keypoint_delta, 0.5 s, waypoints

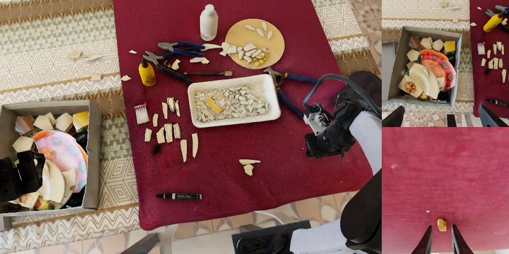R 361 722 147, 4 99 -11, 99 -2 17, 23. L -320 428 66, -11 87 48, 98 2 19, 92. Camera 743, -1 95 30, 100 1 0

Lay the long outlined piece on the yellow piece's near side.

R468435499504503518513498529 L500500500
